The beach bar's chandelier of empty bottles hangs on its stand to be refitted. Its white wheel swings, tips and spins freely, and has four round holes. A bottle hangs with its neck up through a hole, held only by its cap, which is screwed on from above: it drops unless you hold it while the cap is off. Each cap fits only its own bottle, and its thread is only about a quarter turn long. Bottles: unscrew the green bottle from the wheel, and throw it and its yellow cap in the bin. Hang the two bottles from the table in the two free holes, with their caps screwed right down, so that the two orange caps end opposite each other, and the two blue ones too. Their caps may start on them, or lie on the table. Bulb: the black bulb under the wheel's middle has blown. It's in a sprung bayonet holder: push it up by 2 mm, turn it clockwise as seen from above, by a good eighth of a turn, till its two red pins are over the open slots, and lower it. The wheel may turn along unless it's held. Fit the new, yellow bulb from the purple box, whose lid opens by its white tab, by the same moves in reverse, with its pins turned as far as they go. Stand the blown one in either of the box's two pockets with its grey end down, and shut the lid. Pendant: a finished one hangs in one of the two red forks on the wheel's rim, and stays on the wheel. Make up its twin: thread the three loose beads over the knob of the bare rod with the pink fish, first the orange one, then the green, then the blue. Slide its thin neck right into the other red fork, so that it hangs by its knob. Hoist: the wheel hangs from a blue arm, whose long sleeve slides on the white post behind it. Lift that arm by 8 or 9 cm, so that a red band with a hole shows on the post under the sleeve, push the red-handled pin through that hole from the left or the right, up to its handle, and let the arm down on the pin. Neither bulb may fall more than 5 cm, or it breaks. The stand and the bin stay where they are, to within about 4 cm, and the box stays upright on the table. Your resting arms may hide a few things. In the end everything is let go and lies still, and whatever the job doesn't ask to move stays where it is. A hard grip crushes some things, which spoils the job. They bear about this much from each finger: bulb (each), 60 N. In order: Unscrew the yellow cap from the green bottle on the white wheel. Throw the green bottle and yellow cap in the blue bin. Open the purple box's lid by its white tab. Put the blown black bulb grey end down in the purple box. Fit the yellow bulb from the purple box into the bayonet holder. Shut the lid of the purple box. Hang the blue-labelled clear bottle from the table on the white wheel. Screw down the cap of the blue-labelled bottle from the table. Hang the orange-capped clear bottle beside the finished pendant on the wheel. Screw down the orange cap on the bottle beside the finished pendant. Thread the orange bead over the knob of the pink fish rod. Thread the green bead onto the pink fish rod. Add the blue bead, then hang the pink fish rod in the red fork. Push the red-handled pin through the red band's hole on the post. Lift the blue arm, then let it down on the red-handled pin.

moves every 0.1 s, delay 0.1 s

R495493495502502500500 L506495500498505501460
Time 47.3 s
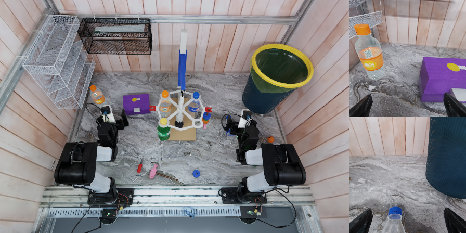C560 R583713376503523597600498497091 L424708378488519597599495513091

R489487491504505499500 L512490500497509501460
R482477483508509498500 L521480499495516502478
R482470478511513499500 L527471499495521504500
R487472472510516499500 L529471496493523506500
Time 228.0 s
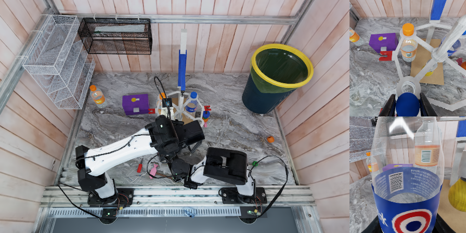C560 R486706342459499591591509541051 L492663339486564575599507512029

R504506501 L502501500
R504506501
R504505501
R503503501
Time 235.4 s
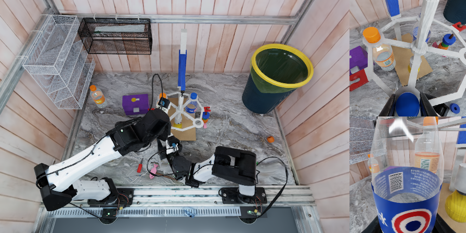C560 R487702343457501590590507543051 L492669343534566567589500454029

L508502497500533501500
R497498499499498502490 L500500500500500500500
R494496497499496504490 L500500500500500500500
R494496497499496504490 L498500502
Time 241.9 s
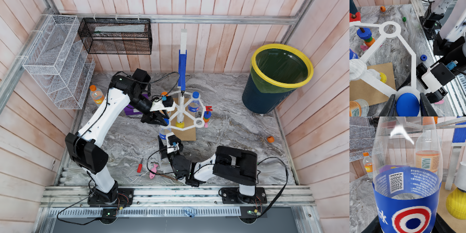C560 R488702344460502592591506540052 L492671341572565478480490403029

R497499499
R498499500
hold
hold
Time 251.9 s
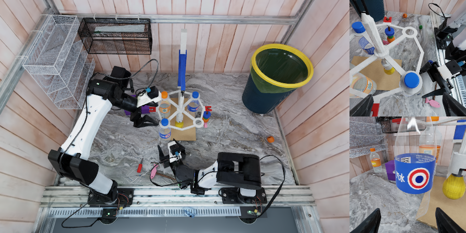C560 R491704334456503590590505544063 L482662345579561501509489401088

R518489480494506501500 L469504539507473497500
R521491482492508498500 L467505539508473497500
R524495485491509495500 L466507539509472497500
R525496491491510492500 L464508539509472497500
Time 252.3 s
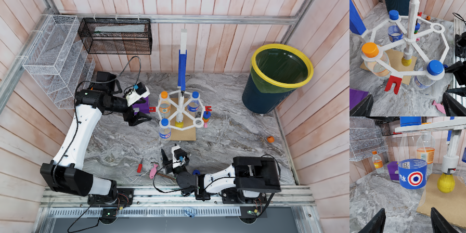C560 R495699326458507591591510541057 L472665352578559523535490407088

R524492495491510491500 L463508540510472497500
R522488500491510490500 L462509541510472497500
R524487503491509489500 L461510541510472498500
R520494503494507490500 L472503534510480499500
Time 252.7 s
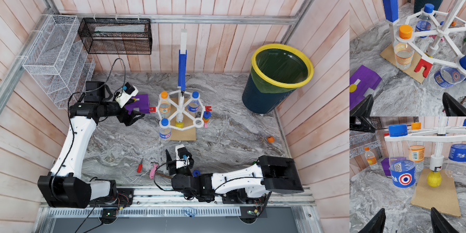C560 R499694324465517592593510534057 L461672359570556545559490420088

R522494504494507490500 L471503534511480499500
R521492505493507491500 L468505535511479499500
R517488505495506494500 L470505530510481499500
R518484505494505496500 L468506531510480500500
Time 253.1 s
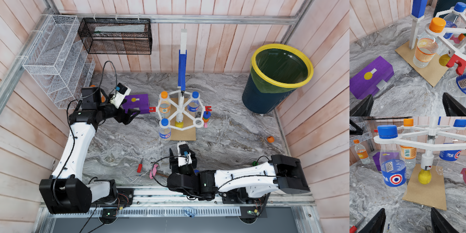C560 R504691324471526592596505529057 L453677365561554558573490433088

R520485505492505495500 L466506533512479500500
R517486505493505496500 L469504529511481500500
R518484504492505496500 L466505531512479500500
R521486503491505496500 L463505532513478501500
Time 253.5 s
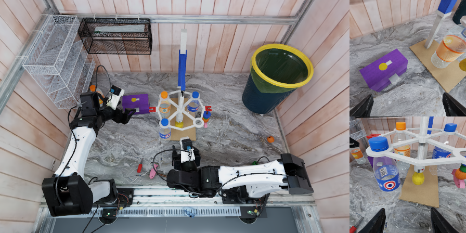C560 R507687325475532591597504525057 L446684370550553568584490446088

R520487503492504496500 L465504530513480501500
R521486502492504497500 L463505531513479501500
R523486501491505496500 L461505533514478501500
R520486501492505497500 L463507531512480501500
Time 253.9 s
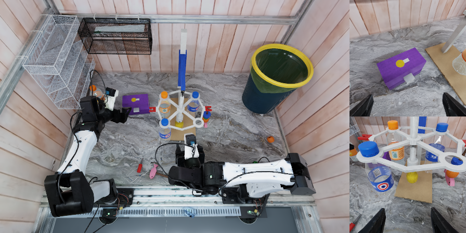C560 R512683325479540589598503522057 L438690375537550578592491462088

R522485501492505497500 L461511530512479502500
R524487500492505496500 L460509531514478502500
R523487500492505497500 L462507528515479503500
R524486499492505497500 L459507528516478503500
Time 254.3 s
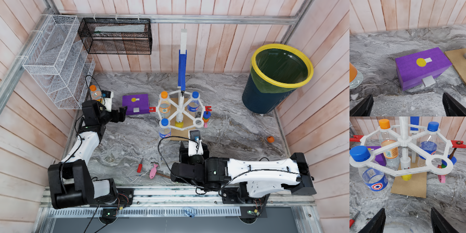C560 R516679325483548586598504517057 L428701380521548585598491481088

R526486498491505497500 L457504529517478504500
R525487498492505497500 L459502527517479504500
R526486498492506498500 L458503526518479505500
R528487497492506497500 L458503525520478505500
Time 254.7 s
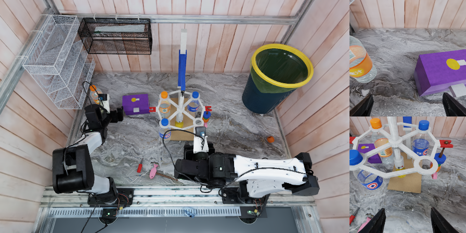C560 R520675324486554583599504514057 L421709385507545589600493495088

R526488498492506497500 L459501523519479506500
R525488498493505497500 L460500520520480506500
R523490498494505497500 L462494517521481507500
R521491498494504497500 L464493515521482507500
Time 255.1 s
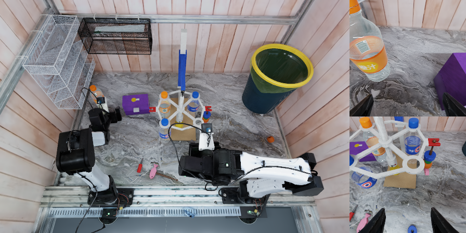C560 R525672323490560580599504510057 L412719390492539592599496511088

R519492498495504497500 L469491512519484506500
R516493499497503498500 L475484510517488505500
R514493499497503498500 L478482508516489505500
R513493500498502498500 L479484507515490505500
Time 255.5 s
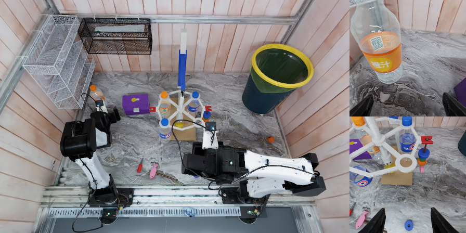C560 R528671322492563577600503507057 L407723392481532593598498521088

R512493500498502499500 L480490505513491505500
R512494501498502499500 L482491505512491504500
R511493501498503499500 L482488505512492504500
R511492501498503499500 L483487505512492504500
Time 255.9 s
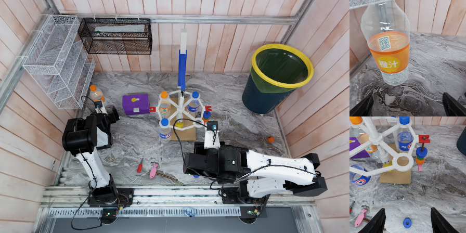C560 R530670321493565576600503507057 L404725393476528593597499526088

R510493501 L483488505512492504500
R510495501499502498500 L484488505512492504500
R509496501 L486485506511493504500
R508495501 L487482506511494503500
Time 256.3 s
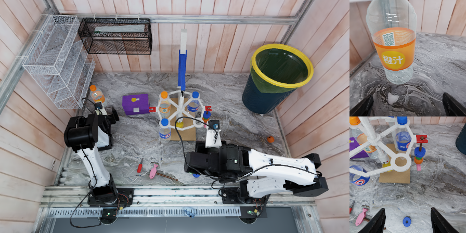C560 R531669321493566575600503506057 L402727393472526593596499529088

R508495501 L489480506511495503500
R507495501 L489481506510496503500
R506496501 L490483505509496503500
R504498501 L490484505508496503500
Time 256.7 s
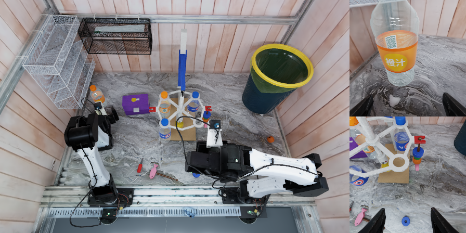C560 R532669321494566575600503505056 L401726393471523593595499530088

R503499501 L491486504508497502500
L494488503506498502500
L496491502505498501500
L499493501503499501500
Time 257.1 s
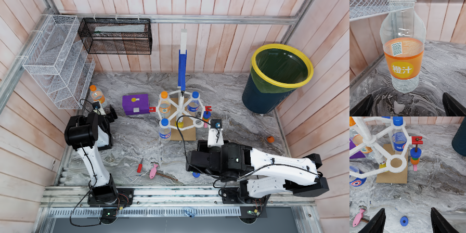C560 R533668321496566575600502504056 L399724394468519593594499533088

L501496501
hold
L502501500
L502501500
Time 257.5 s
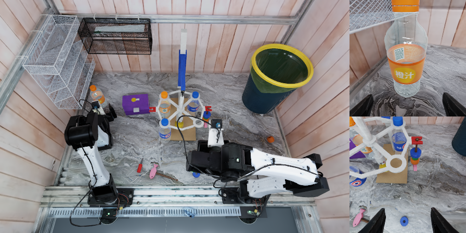C560 R533668321496566575600502504056 L398722394467516593594499534088

L502501500
L502501500
hold
L496504510502500501500
L492506519504500502500
L490508526506500503500
L491505523506500503500
L492500519506500503500
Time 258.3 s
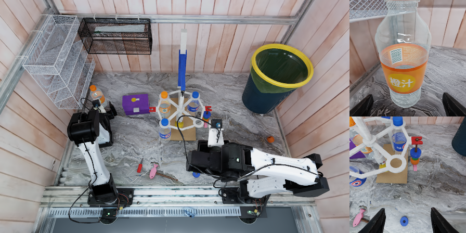C560 R533668322496566575600502504056 L397725400467513593594499534088

L493496512505500502500
L494497510504500502500
L494499508503500502500
L494501509502501502500
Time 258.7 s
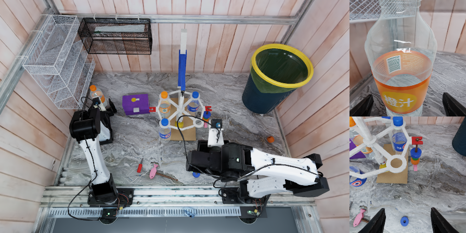C560 R533668322495566575600502504056 L395725405466508594594499534088

L494501508502501502500
L494501507
L496501508502501502500
L497502507
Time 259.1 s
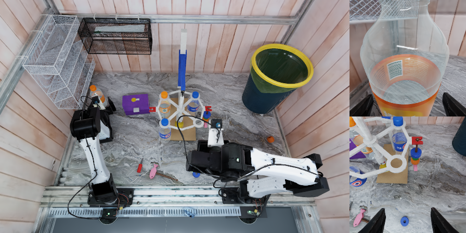C560 R533668322495566575600503504056 L394725408465506594594498535088

L498501505
L499501502
hold
hold
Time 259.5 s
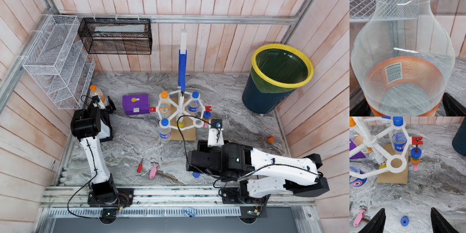C560 R533668322495566575600503504056 L393725409465505594594498535088

L499501500500501502460
L499501500500501502460
L499501500500501502460
L499500500500500501460
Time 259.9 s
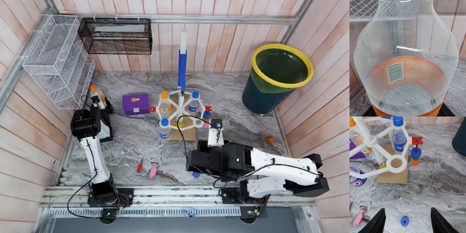C560 R533668322495566575600503504056 L393725409466504594594499534057

L500500500500500501460
L500500500500500500460
hold
hold
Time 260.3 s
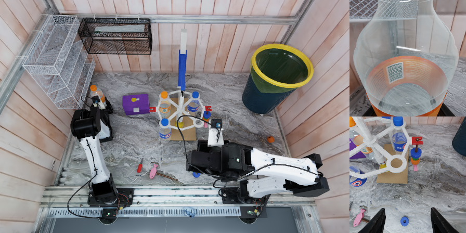C560 R533668322495566575600502504056 L393725409466504594594500534056

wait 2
R500501500500501500493 L503486496
R500501500500502500493 L506472492
L506473492
R500501500500503500500 L515466488501498500490
R500502501500503500500 L524469484
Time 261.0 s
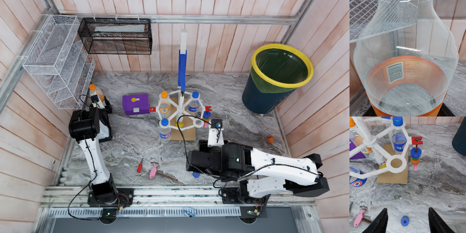C560 R533668322495566575600503503050 L393720408466503594594500534056

R499502501499503500500 L532472478499497500490
L524477484500497500490
R500501501500503501500 L520475484500495500490
R499502501500503501500 L520477480499494500490
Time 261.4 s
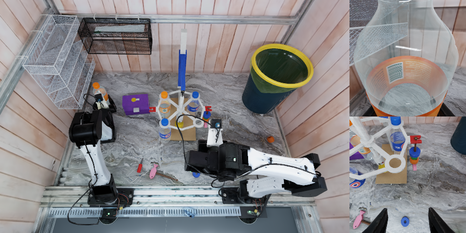C560 R533669322498566575600503501050 L403712404466502594594500534056

R499504502500504500500 L525474475499493500490
R499503502500503500500 L521477481500495500490
R499504502500504500500 L520481479499495500490
R499505503500504500500 L519487474497494500490
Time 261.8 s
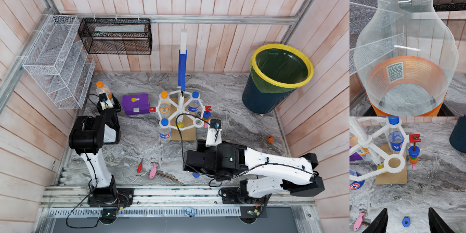C560 R532670322499567575600503498050 L411704399464499593593499536056

R499507503501505499500 L524486468496493500490
R499506503501503499500 L520487476497495500490
R500506502501503499500 L517491473497495499490
R500506503501503499500 L516498467495495499490
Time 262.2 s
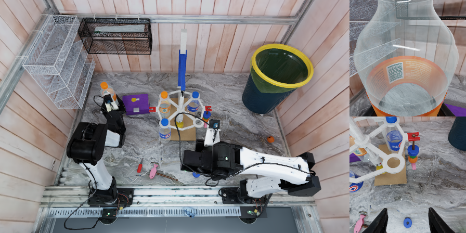C560 R531671322502567574600504494050 L419698393462499593593499538056

R500507504501504499500 L521500460494495499490
R500507504501503498500 L518498470496496498490
R500507503501503498500 L515500469496495498490
R500507503501503498500 L514507465495495498490
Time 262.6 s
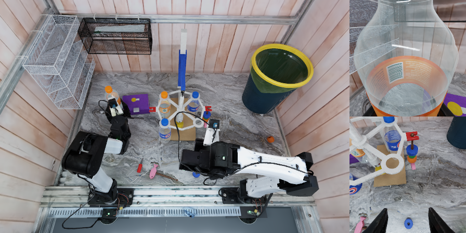C560 R531672323504567574600504491050 L426695385461500592592499539056

R500507503501503498500 L519509457494496498490
R501506503501502498500 L514507467495497498490
R501505502 L510509466495496498490
R502504502 L510515463494496499490
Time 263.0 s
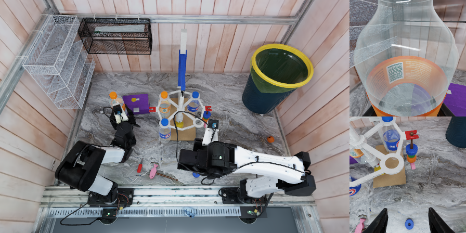C560 R531673323505567574599504489050 L434694375462502592592498539056

R502504502 L515519455493498499490
R501504502 L509516466494498499490
R501502502 L506516466495497500490
L507520464494498501490
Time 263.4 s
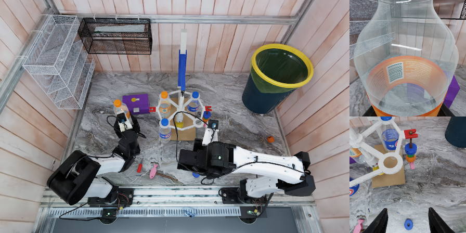C560 R531674324506567574599503489050 L440696366464505593593497537056

L513524456494500502490
L506519466495499502490
L504519466496499502490
L505521465496501503490
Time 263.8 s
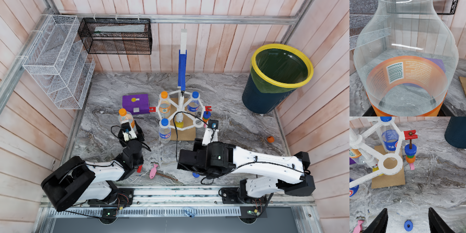C560 R531674324507566575599503489050 L447699356468507595595497532056

L512524458496504504490
L504520468496501505490
L505518471497502506490
L508517470499504506490
